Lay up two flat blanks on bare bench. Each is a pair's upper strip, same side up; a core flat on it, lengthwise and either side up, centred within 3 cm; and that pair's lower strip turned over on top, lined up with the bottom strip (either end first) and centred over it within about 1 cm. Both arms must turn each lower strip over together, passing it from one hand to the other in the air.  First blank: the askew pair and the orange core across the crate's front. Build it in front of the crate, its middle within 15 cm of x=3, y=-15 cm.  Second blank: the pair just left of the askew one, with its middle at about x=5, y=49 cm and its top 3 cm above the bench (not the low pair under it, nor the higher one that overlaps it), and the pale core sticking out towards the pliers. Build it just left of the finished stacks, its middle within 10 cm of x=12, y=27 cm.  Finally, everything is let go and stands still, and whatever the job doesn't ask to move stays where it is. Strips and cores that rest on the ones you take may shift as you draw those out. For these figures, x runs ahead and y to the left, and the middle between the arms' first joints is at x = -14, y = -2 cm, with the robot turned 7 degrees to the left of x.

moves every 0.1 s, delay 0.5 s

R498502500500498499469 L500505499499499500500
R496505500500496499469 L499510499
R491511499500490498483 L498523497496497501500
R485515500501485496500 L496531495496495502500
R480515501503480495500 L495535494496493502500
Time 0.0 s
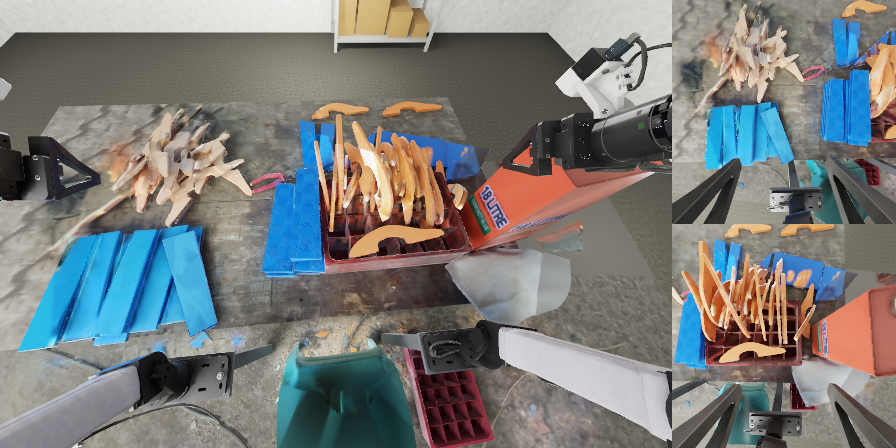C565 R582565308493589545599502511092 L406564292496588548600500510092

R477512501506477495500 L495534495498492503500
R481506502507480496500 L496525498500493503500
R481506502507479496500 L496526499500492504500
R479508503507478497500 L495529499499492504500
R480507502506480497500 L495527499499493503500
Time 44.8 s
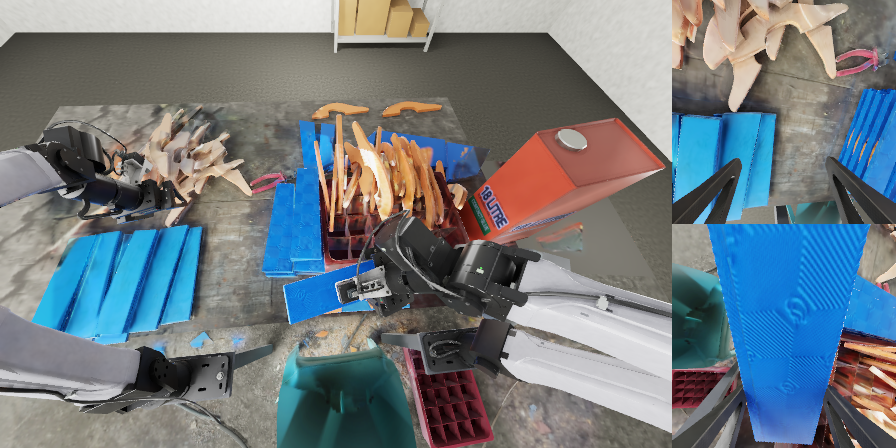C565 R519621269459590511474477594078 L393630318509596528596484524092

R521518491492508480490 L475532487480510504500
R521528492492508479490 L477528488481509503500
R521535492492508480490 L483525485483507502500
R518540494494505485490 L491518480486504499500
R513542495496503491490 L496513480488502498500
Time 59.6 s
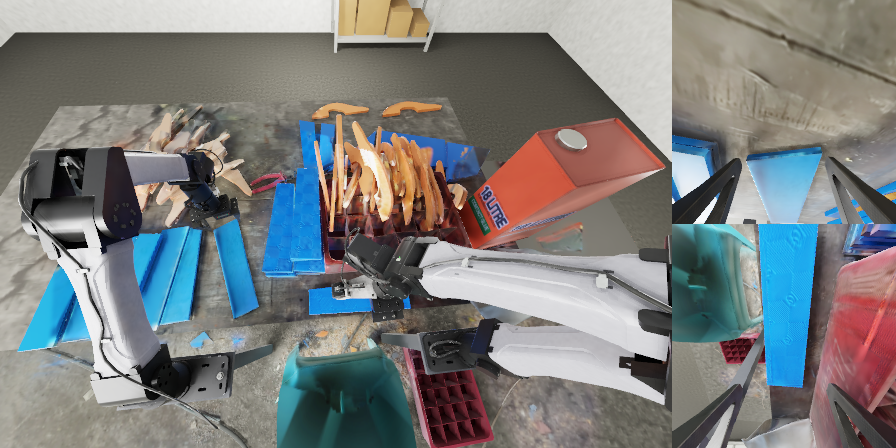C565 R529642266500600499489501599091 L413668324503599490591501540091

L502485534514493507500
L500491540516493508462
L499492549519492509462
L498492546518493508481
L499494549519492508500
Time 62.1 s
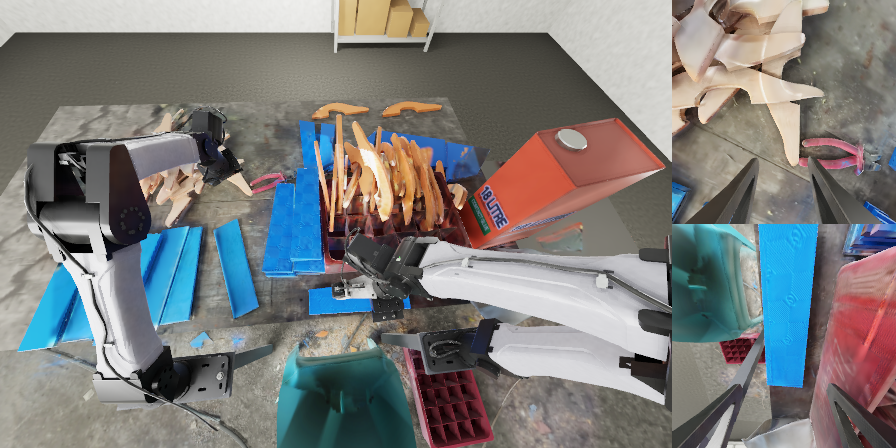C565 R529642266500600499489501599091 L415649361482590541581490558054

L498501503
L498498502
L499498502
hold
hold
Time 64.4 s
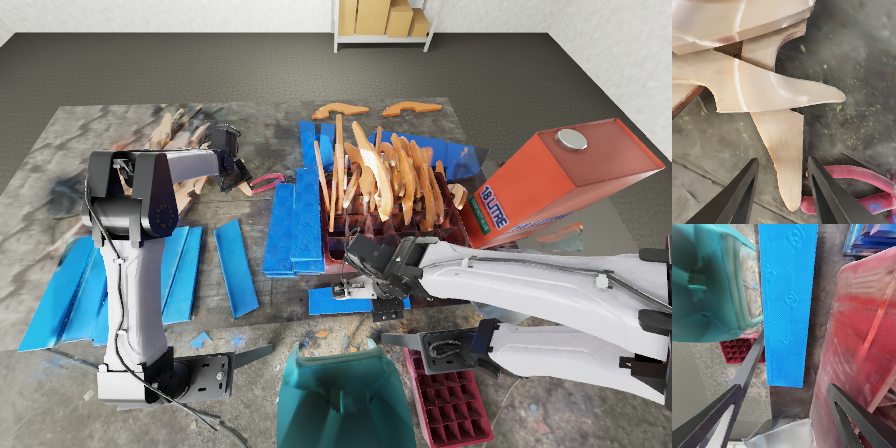C565 R529642266500600499489501599091 L416665367479588542580491559054

L499501503
L499500502
hold
hold
hold
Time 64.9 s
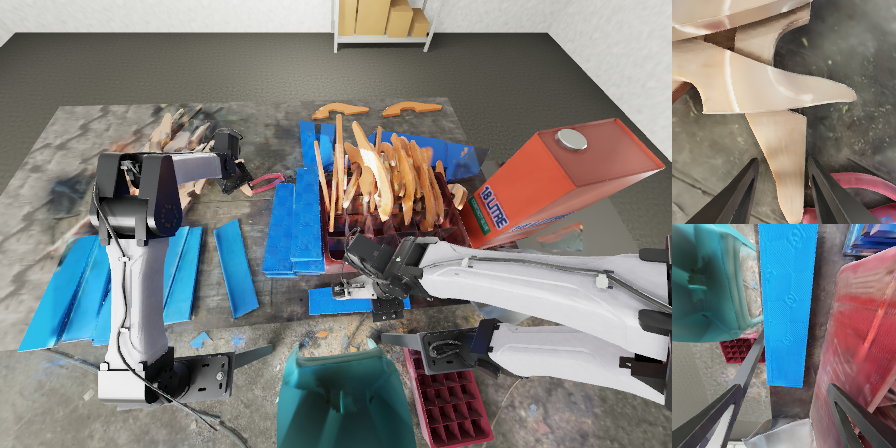C565 R529642266500600499489501599091 L416668367479588542580491559054

hold
hold
hold
hold
L500501500500500500465
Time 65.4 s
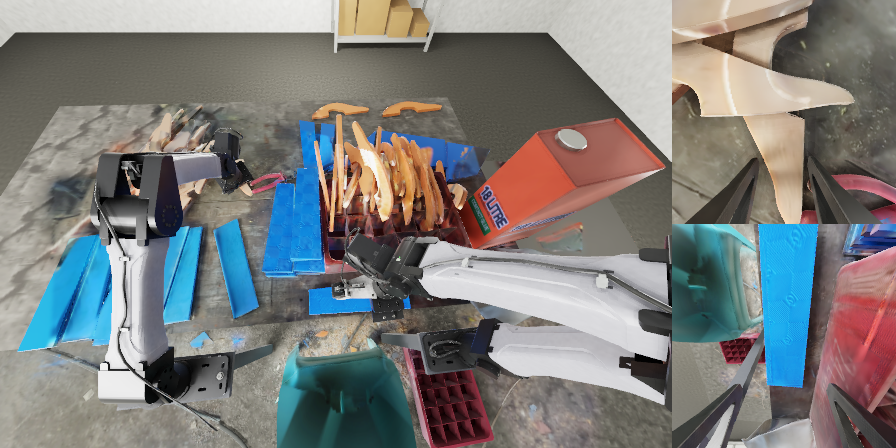C565 R529642266500600499489501599091 L416668368479588543580490559054

L500501500500500500465
L500501500500500500479
L500501500500500500479
L500501499500500500479
L500499500500501499490
L499498499500502499490
L499495499499506499490
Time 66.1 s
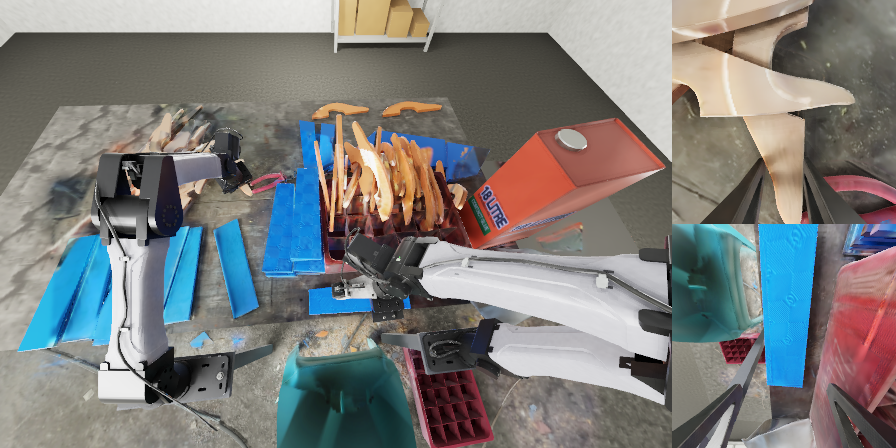C565 R529642266500600499489501599091 L416668368479588543580490559040

L500492500499510499490
L501490500500517499490
L500489500500522499490
L501488499501527499490
L502488498500532499490
L505488497500535499490
L508489497499536499490
L511489495498536498490
L513488495496536498490
L513487495494535498490
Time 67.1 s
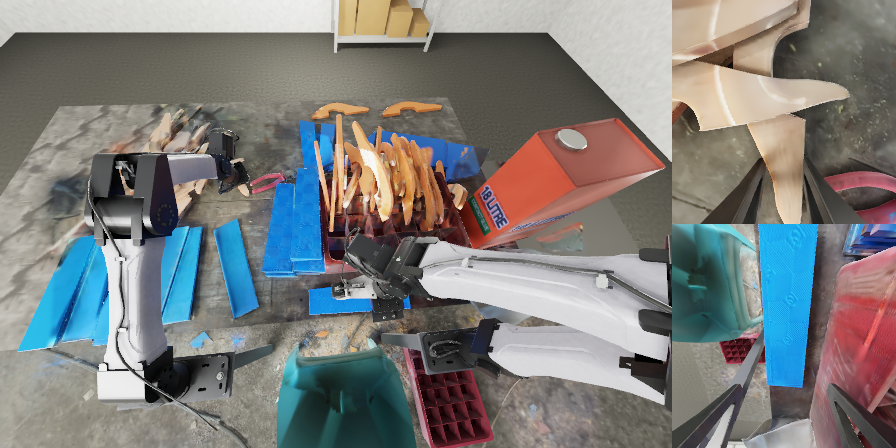C565 R529642266500600499489501599091 L414668369485587546588491547040

L512485497492534498490
L513489495491534497490
L514496488489534497490
L516500481487534497490
L516499478488534497490
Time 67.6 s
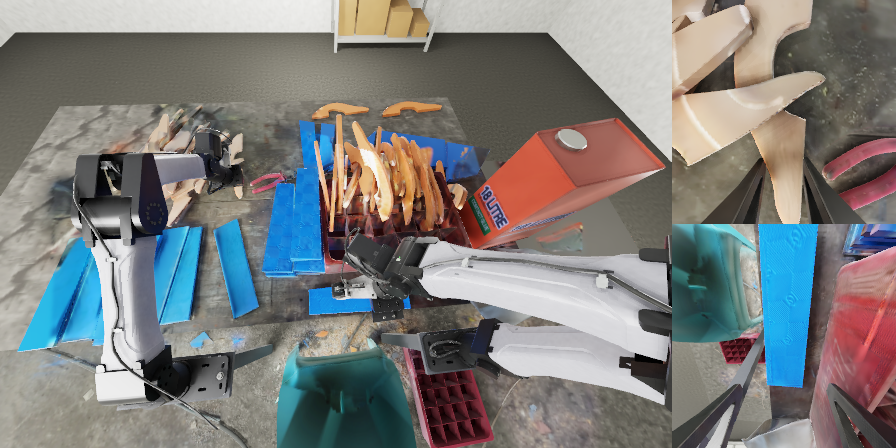C565 R529642266500600499489501599091 L414667369500588547599492514039

L517497475488534497490
L518495471489533496490
L518495463489531496490
L518495455489529496490
L517492448492521497490
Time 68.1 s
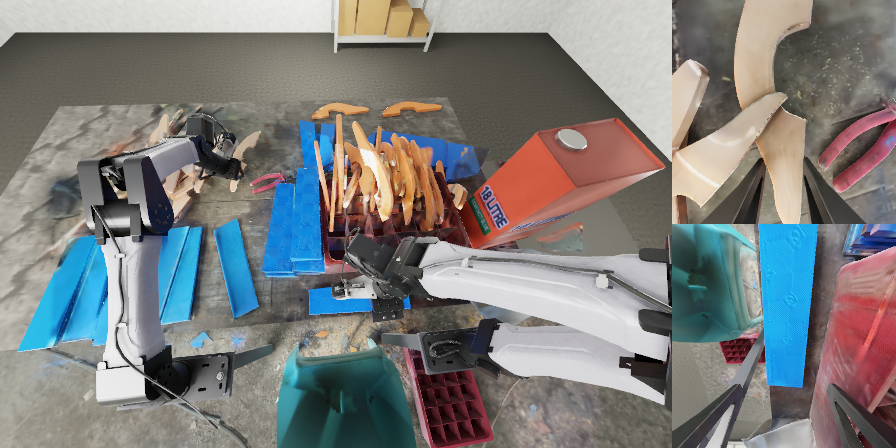C565 R529642266500600499489501599091 L416664373512591539598496479039

L516484442494514497490
L515470458500509496490
L511469466504502498490
L509469471508497499490
L510467465509492500490
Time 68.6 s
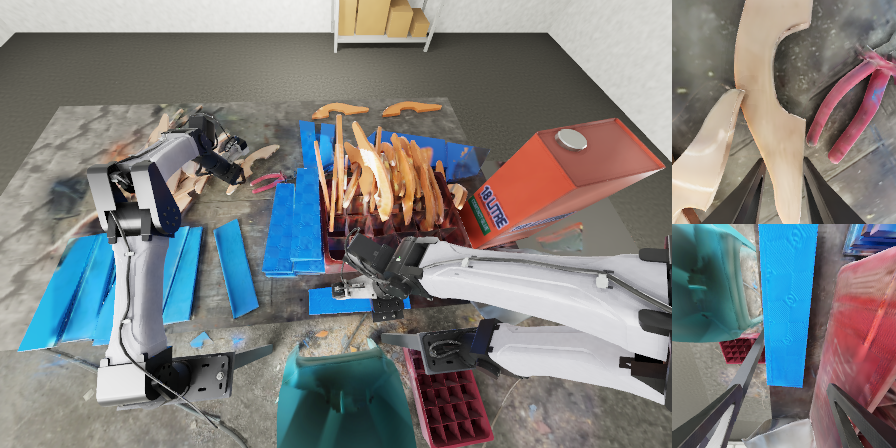C565 R529642266500600499489501599091 L419666365519595525586496449040

L510465467510488501490
L511466471511485501490
L510468476511485501490
L510471475509482500490
L510475472508480499490
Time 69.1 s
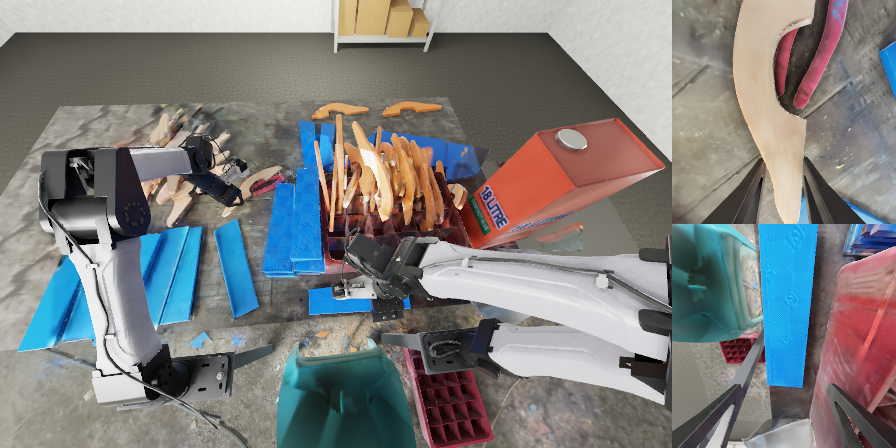C565 R529642266500600499489501599091 L421666343520597517584492447039

L509479475507482499490
L510481473506481499490
L510482471506479499490
L509483474506481498490
L509484471506480498490
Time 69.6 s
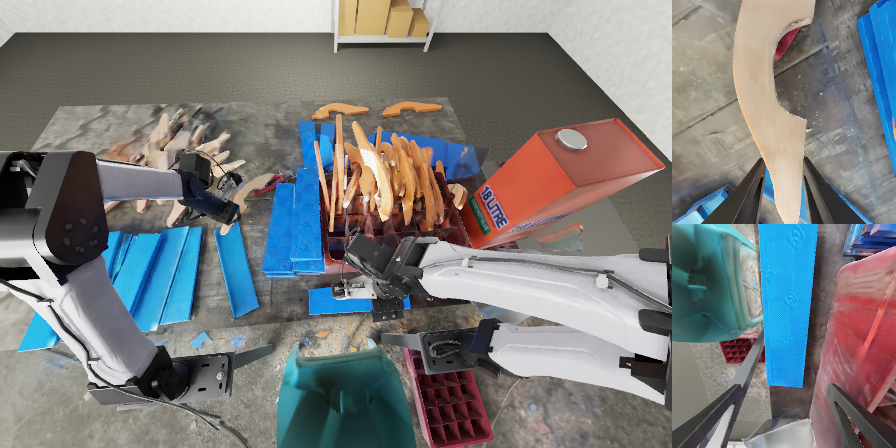C565 R529642266500600499489501599091 L423660327511596524593499463039

L508485470506478498490
L508486472505481498490
L508487470505480498490
L508488468505478498490
L507489469504480499490
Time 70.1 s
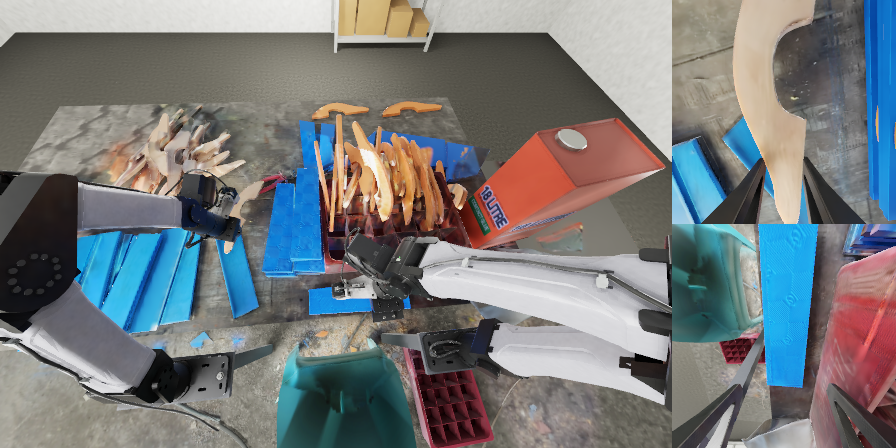C565 R529642266500600499489501599091 L426659313504596527599500485039

L507490466504479499490
L505490465504477499490
L504492467503480499490
L505497465503481499490
L505502464502481499490
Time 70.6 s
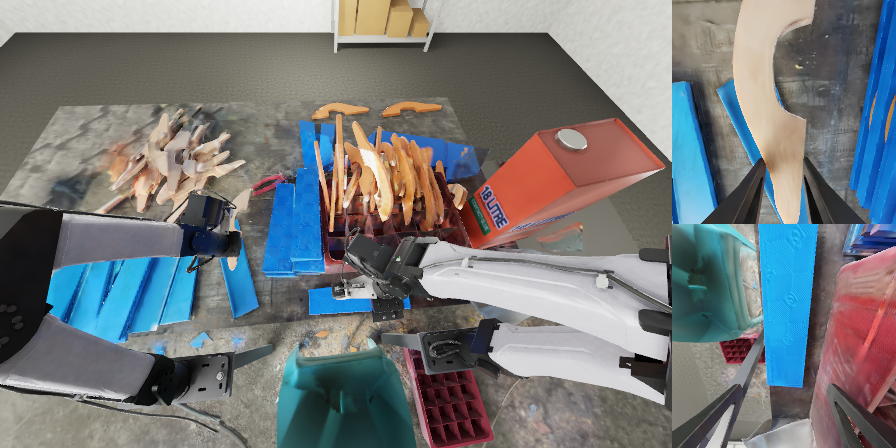C565 R529642266500600499489501599091 L429658300496596529600501509039

L504503467501485499490
L503506475502488499490
L503507483503491499490
L504510484503494500490
L502510485502495500490
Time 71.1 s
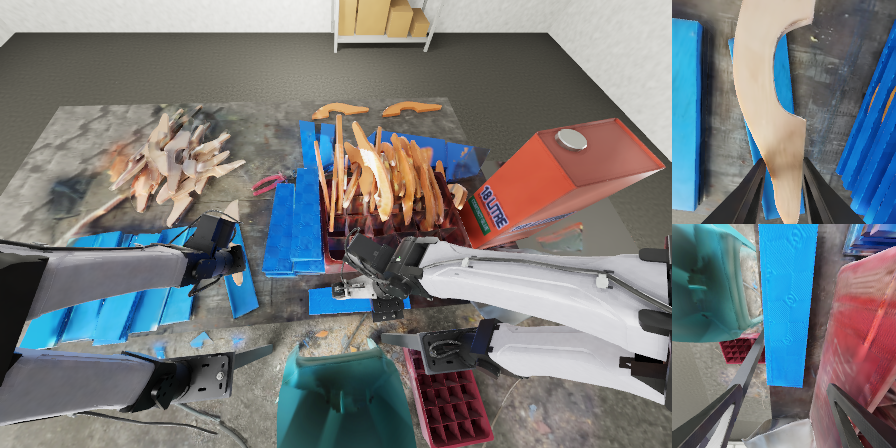C565 R529642266500600499489501599091 L432657288490595529595501530039

L499510486501496500490
L498509489
L498509490
L499509489
L498508489
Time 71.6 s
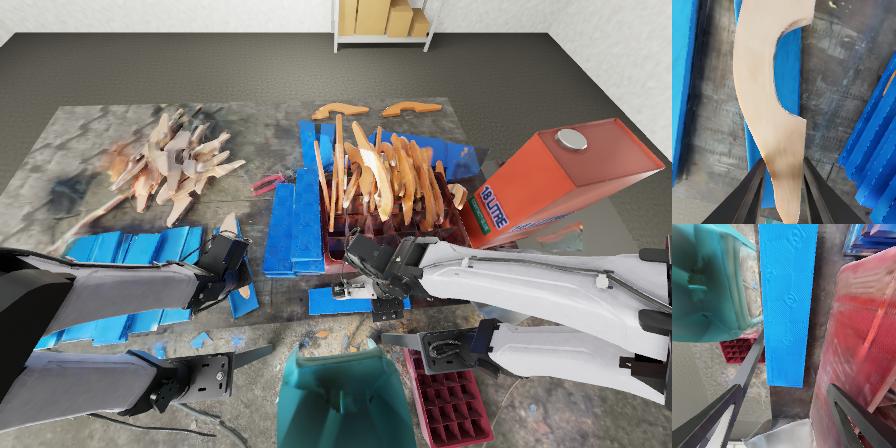C565 R529642266500600499489501599091 L435661280487595529592500540039

L498508489
L497507489
L496505490
L495502490
L495500490
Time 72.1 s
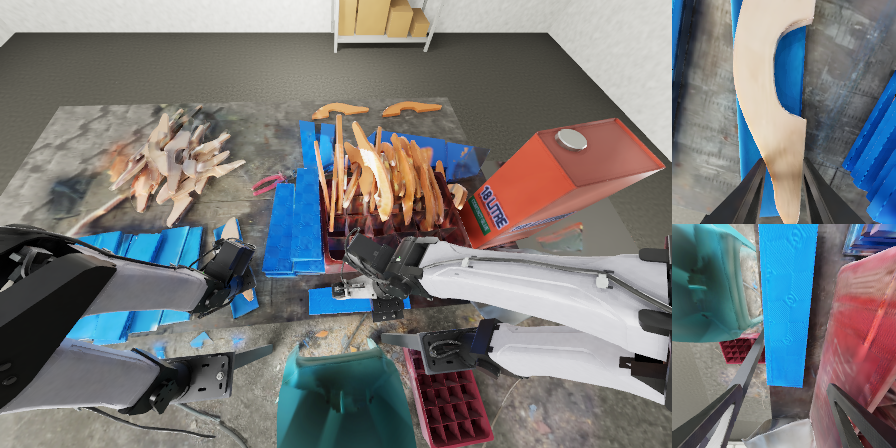C565 R529642266500600499489501599091 L436665279487595530590499543039

L495500489
L494500488498501502490
L494500488498501502490
L496500490
L498498496
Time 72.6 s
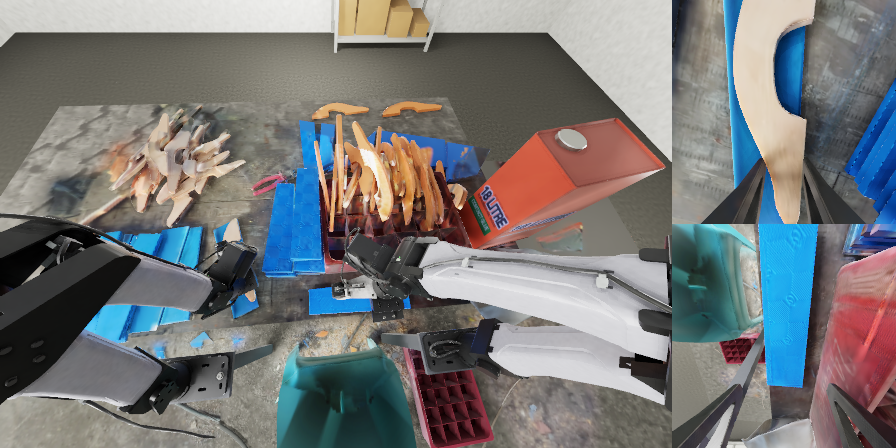C565 R529642266500600499489501599091 L437667279488594531590498543039

L500497500
L500497501
hold
L499500498
L499501497
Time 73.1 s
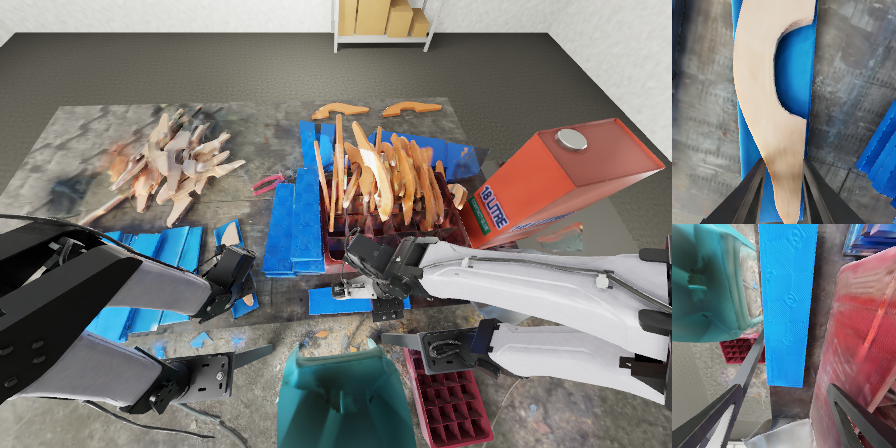C565 R529642266500600499489501599091 L436667276486595529590500543039

L499501498
L499500498
hold
L500500499500500501514
L500500499499500501513
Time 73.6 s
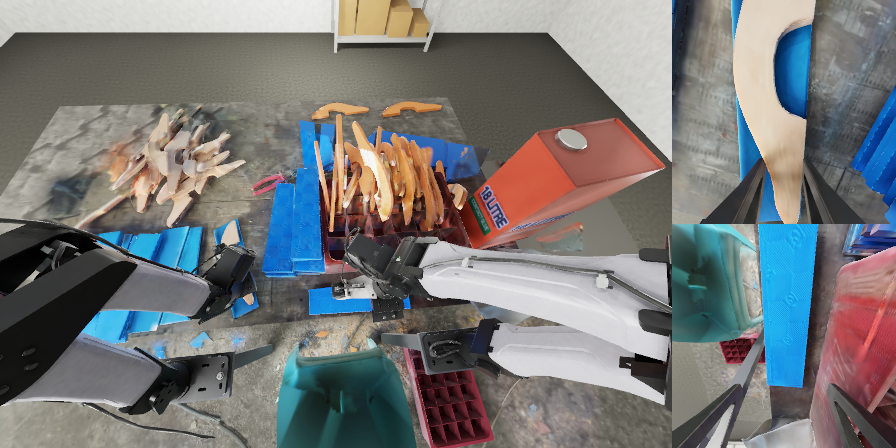C565 R529642266500600499489501599091 L436667277487594530591499543039

L500501499499500500511
hold
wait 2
L500495500
L500490500
L496479504499501499500
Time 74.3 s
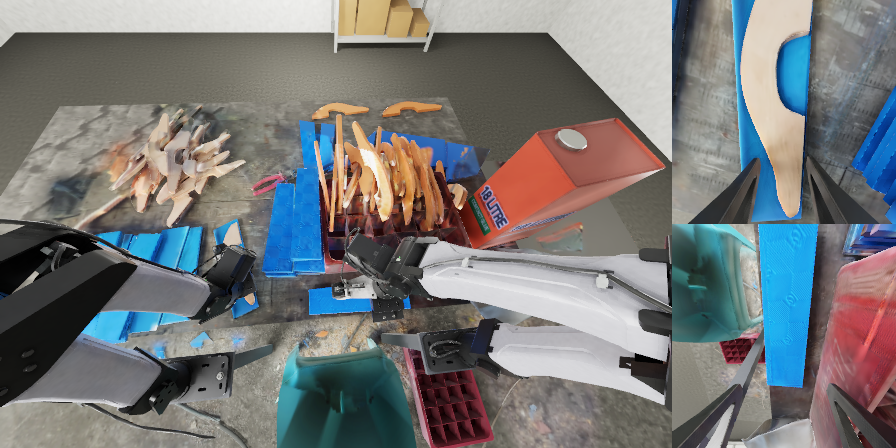C565 R529642266500600499489501599091 L436666277486594531591499542051

L492471507498502499500
L480466514495505500500
L474464518492508499500
L470473519489511499540
L471482517487514498540
L476490514487515498521
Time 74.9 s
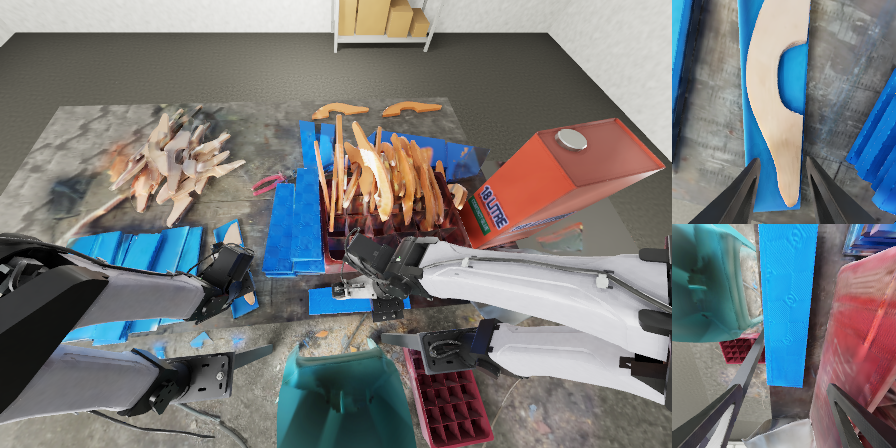C565 R529642266500600499489501599091 L436664277486594531591499542051

L476496516488516497500
L476501518489515496500
L474502521490514496500
L474503524491514495500
L474503526492514495500
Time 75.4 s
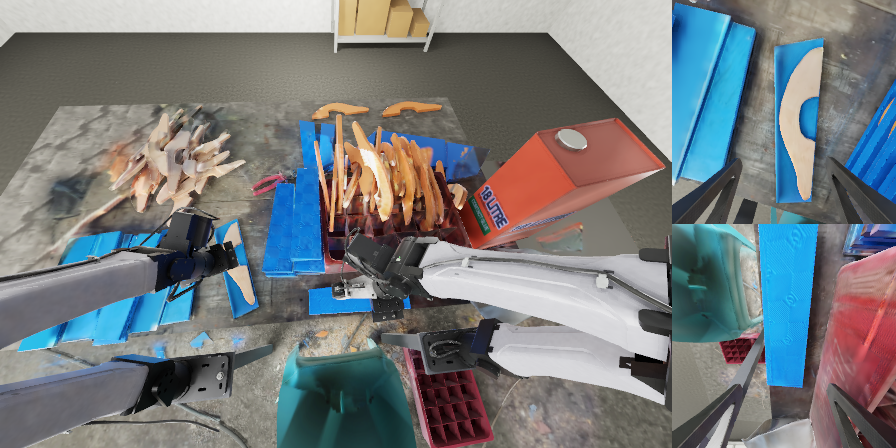C565 R529642266500600499489501599091 L421649287485595528591502542091

L473504527492514495500
L473505526492513495500
L472506525492513495500
L472507524492512494500
L472507523491512494500
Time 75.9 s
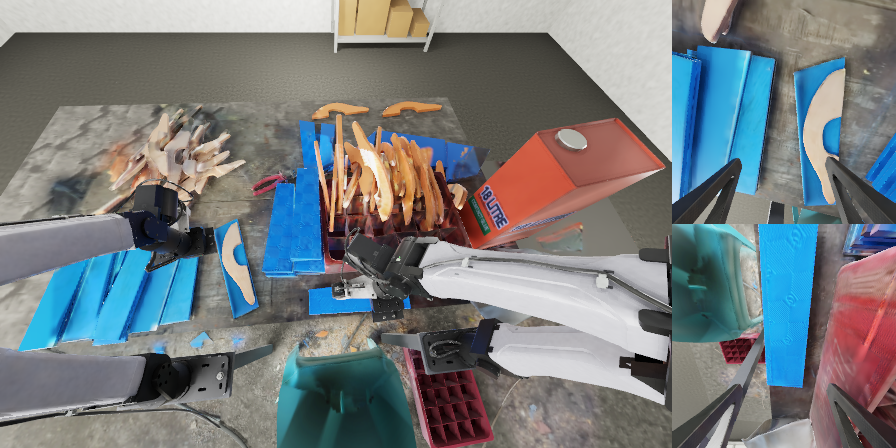C565 R529642266500600499489501599091 L407648296487598518595507531092

L472507523491511494500
L475507520492510494500
L485508511493509494500
L489509507493508494500
L491509505493507494500
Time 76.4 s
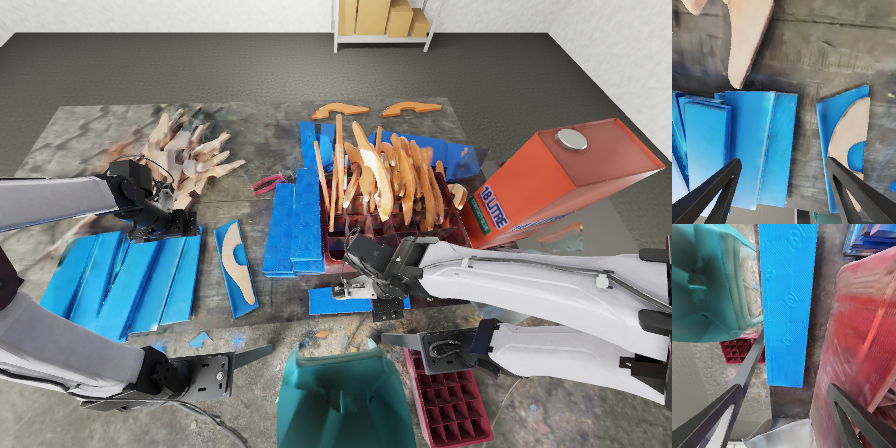C565 R529642266500600499489501599091 L392648307488599511597509521092

L490509508494505494500
L490509506495504494500
L493509504495504494500
L495510502496503495500
L497510502496503495500
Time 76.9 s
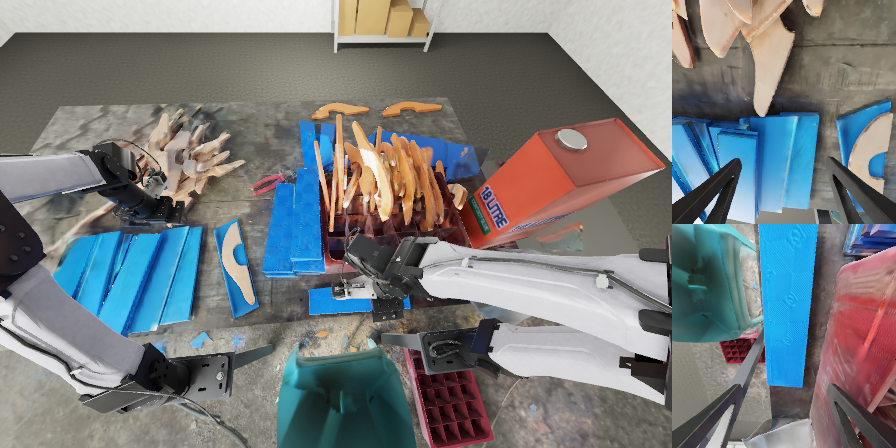C565 R529642266500600499489501599091 L382648316490599505599510511092

L496510502496503495500
L495510504497503495500
L494510503497502495500
L497510501497501495500
L500510499497501496500
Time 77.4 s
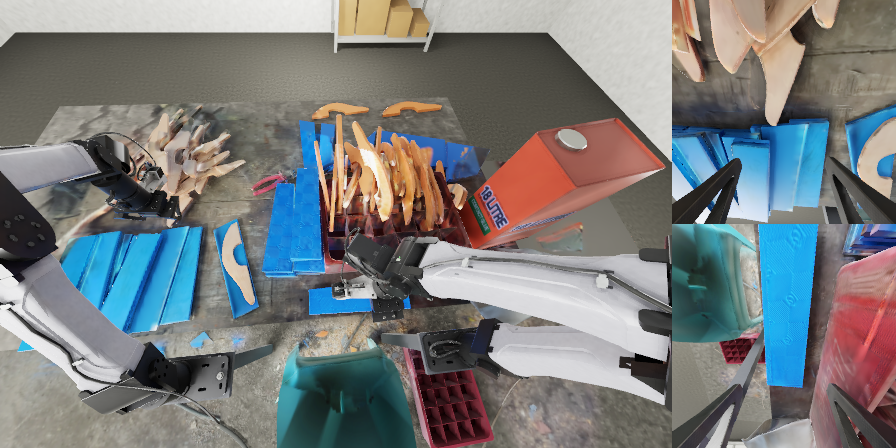C565 R529642266500600499489501599091 L377648319491600502599509507092

L502510498498501496500
L502510498498501496500
L502510499498501496500
L502510499498501496500
L502509499499501496500
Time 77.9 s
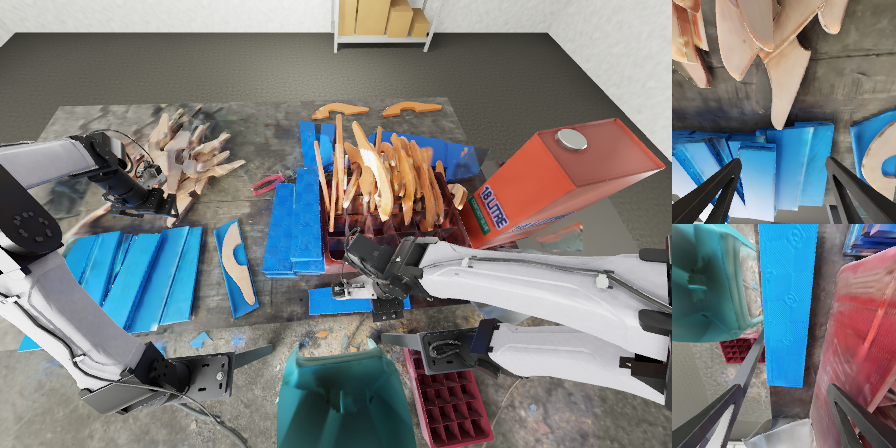C565 R529642266500600499489501599091 L375648321491600501600508505092

L502506500500500497500
L502502501
L502500502
L501500502
hold
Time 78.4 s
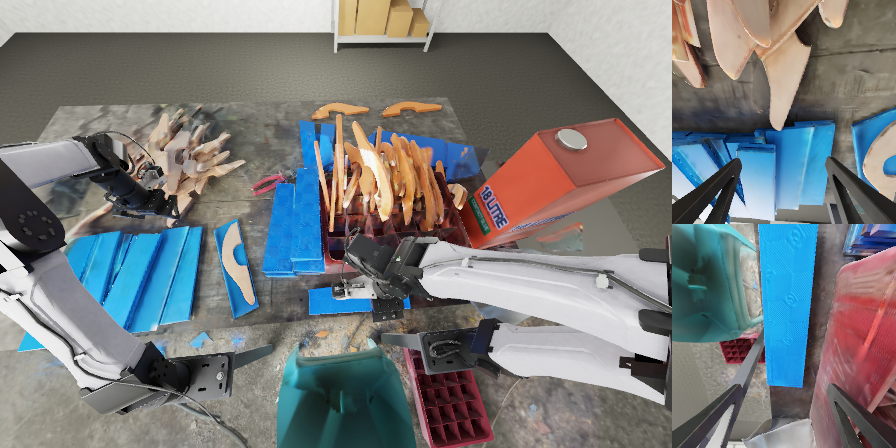C565 R529642266500600499489501599091 L375650320493600499600507504092

hold
hold
hold
L499508500
L498515500499500500500
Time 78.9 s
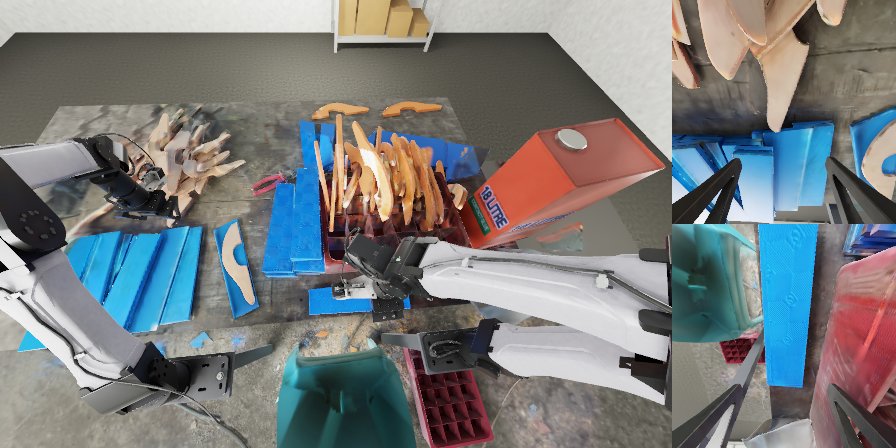C565 R529642266500600499489501599091 L375651320495600499600505504092

L499524498497500500500
L499526498497500500500
L497521500
L496515503500500502500
L495512504501500502500
L496513503
L496512503501500502500
L496510503
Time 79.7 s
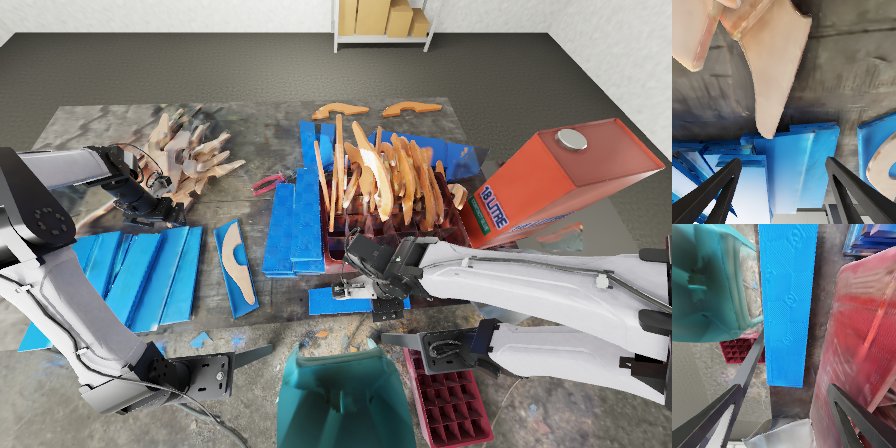C565 R529642266500600499489501599091 L377658317498600493600502504092

L496510502501500502500
L496510502
L496509501500500502500
L496508502
L496506502
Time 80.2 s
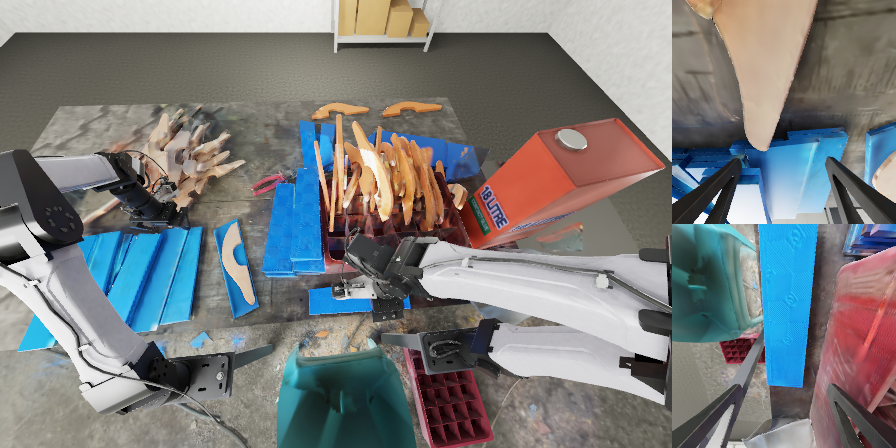C565 R529642266500600499489501599091 L377663316499599490600501504092

L496504503
L496504503
L496504503
L496504503
L495504503
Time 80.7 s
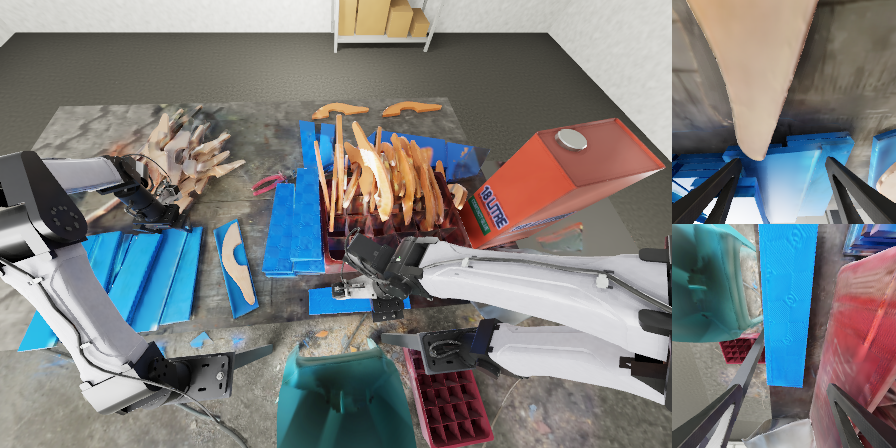C565 R529642266500600499489501599091 L377665316500599489600500504092

L496503503
L496503503
L497503502
L497503502
L497503502
L497503502
L497503502
L498503502
L497503502
L499501500
L503496495
L503496494
L503496494498500499464
L503496494498500499464
L502496494497500499474
L502496494497500499474
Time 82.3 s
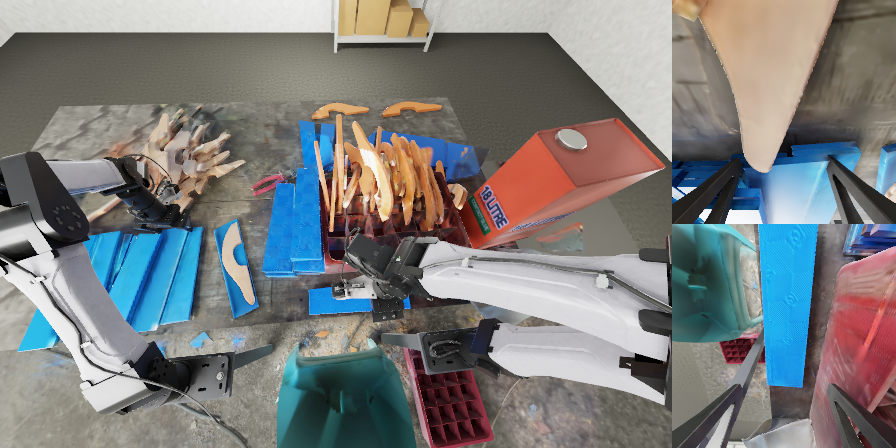C565 R529642266500600499489501599091 L376667317498600491600503504092

L502497494498500499474
L501497495
L501497496
L501497496
L501497496
L501497496
L501497496
L501497496
L501497496
L501497496
L501497496
L501497496
L501498497
L501498499
L501498501
L501498501
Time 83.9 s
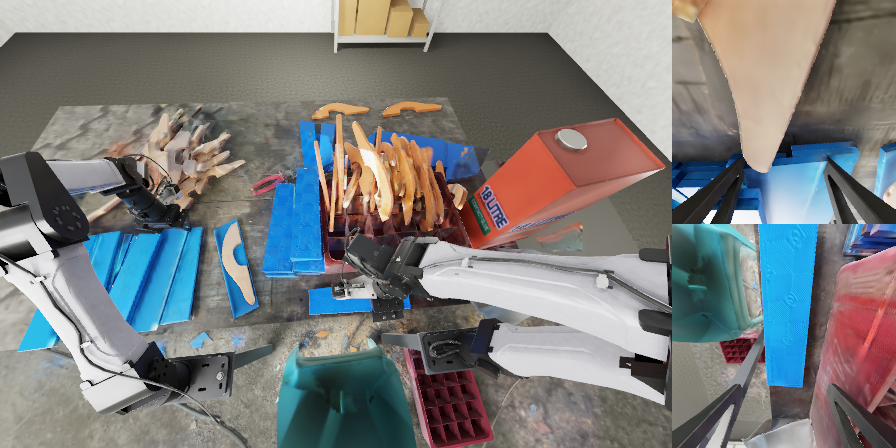C565 R529642266500600499489501599091 L376667317498600491600502504083

L501498502
L501498502
L501498502
L501498502
L501498502
L501498503
L500498503
R500494500 L502498503
R500489500 L502497502501500499490
R499479500499503501500 L506496501502500497490
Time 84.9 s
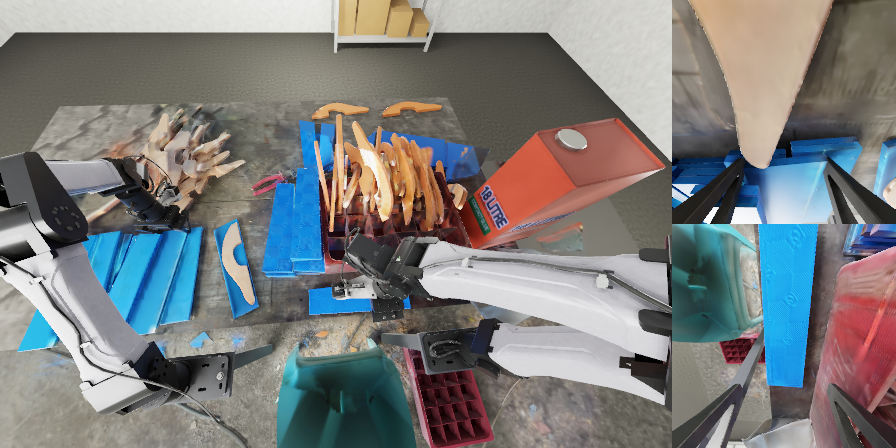C565 R529642266500600499489501599091 L376667316499599489600502504083

R498470501499505503500 L509495500503500495490
R495466502498510507500 L513495500504500494490
R495469501496514509500 L517495503504499494490
R495475499492519512500 L520496505504499495490
R493479498491521513500 L523497507505499496490
R490480498490521516500 L525492507505498497490
R489480498490521517500 L526486510505498498490
R488480498489522518500 L524475513507496499490
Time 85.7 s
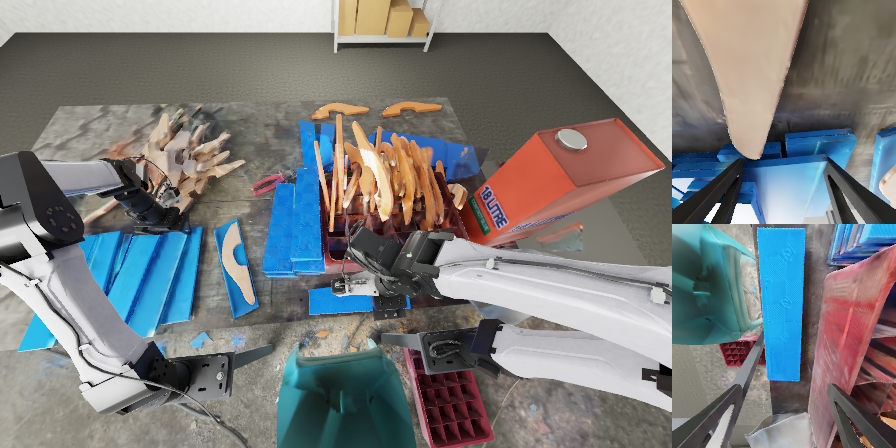C565 R528635267496600501492499600091 L378666313501599489600499503083

R488482497488521518500 L523467512508495498490
R487483497488521519500 L522462509510491496490
R487484497487520519500 L521461508512488493490
R485482499488520521500 L520463508514484490490
R483480501488519522500 L519466510515481488490
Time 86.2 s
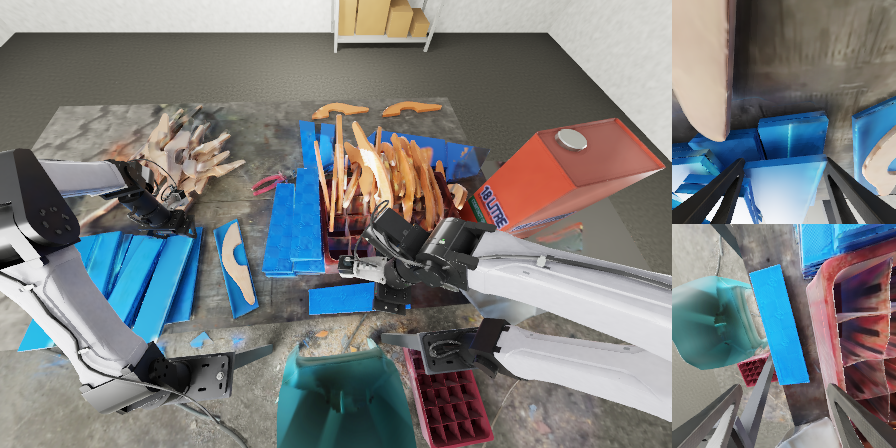C565 R527628269482598498514505599091 L385664310504599487600496502083

R482479502488518523500 L518466513517479486490
R481479503488517523500 L516466517519479485490
R480478503488516523500 L512464520521478484490
R480476503487515524500 L510463524523479484490
R480475505487515525500 L511461526523480483490
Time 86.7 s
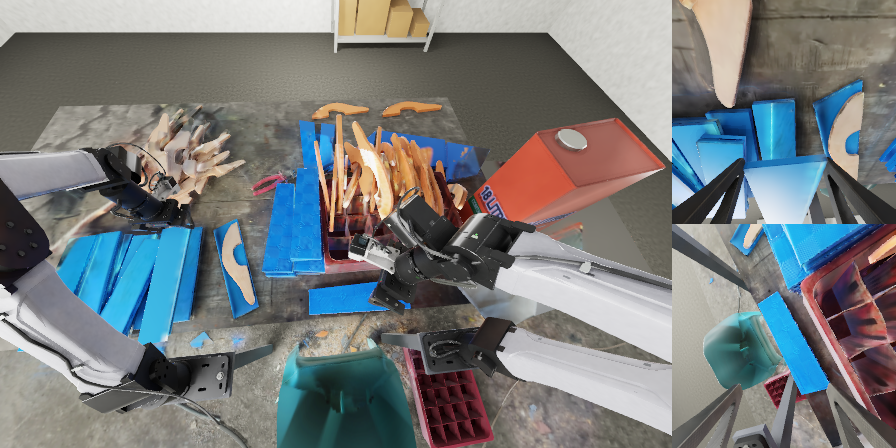C565 R526622269461592494539523589091 L391647311506600499599494510083

R480474506487514525500 L512459527524481482490
R479474507487513526500 L512457528524481481490
R477473508487512526500 L511455527524482480490
R476473510486510527500 L511453528525484479490
R476472512487509528500 L510451528525485479490
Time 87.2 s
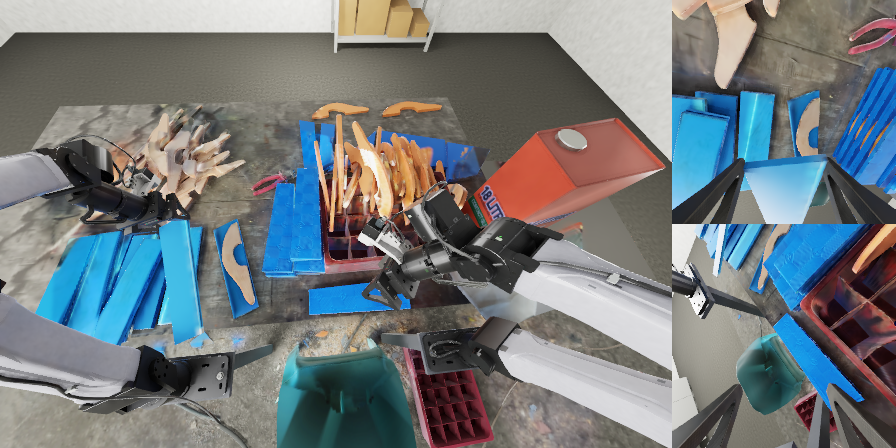C565 R522616270441580493551544573091 L397634310518597517593477530083

R475471514486508528500 L514452528525487478490
R475472515486506527500 L516452528525489477490
R474471516485504527500 L523456527525493476490
R475472517485503527500 L528459527525495475490
R476470516485501527500 L535462527525498475490
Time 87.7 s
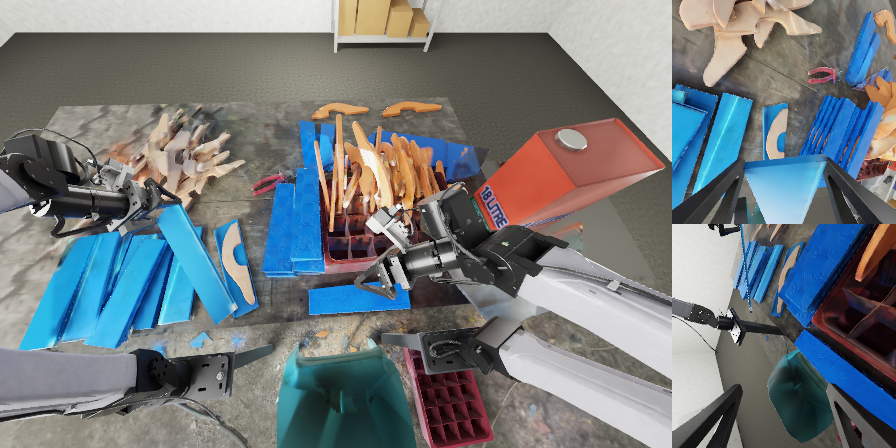C565 R517611272423563494551568553091 L401620311529587541578454542083

R477468517485500527500 L540463527525501475490
R477465517485498526500 L545462528525504475490
R477464517485496525500 L548459527526506474490
R484468511492496520500 L534461525523506481490
R486468508494494518500 L535458523523508481490
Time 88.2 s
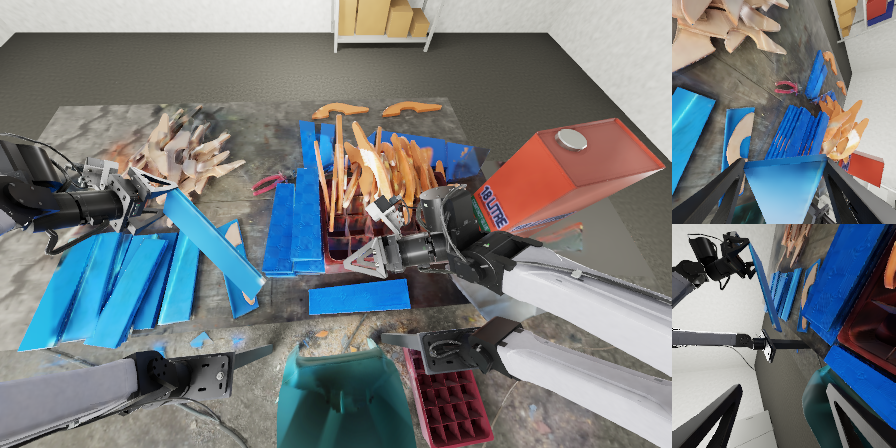C565 R510607277409540493536588530091 L408610313540569560558430542083

R486468507494493517500 L538455522523509481490
R489475505496493514500 L534462517520509484490
R491477504498494511500 L536464515519511484490
R492474502503494510500 L534466515518511484490
R492476502504495509500 L536470512516512484490
